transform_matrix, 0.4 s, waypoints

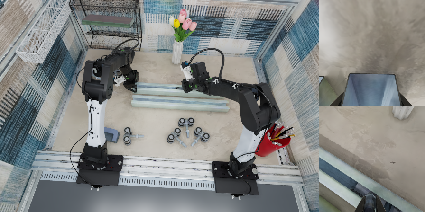R 426 -74 91, 59 34 -73, 50 -86 0, 11. L 428 196 27, 0 -25 -97, 100 0 -1, 55. Camera -191 41 877, 51 1 -86, 6 -100 2
right matrix: 0.632 0.504 0.589 0.426 0.372 -0.864 0.339 -0.074 0.680 0.005 -0.734 0.091; gripper: 0.011
left matrix: -0.004 1.000 -0.004 0.428 0.969 0.003 -0.248 0.196 -0.248 -0.005 -0.969 0.027; gripper: 0.055

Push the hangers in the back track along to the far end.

right matrix: 0.635 0.493 0.595 0.422 0.379 -0.870 0.316 -0.097 0.673 0.025 -0.739 0.090; gripper: 0.000
left matrix: -0.004 1.000 -0.012 0.426 0.971 0.001 -0.240 0.197 -0.240 -0.013 -0.971 0.023; gripper: 0.045
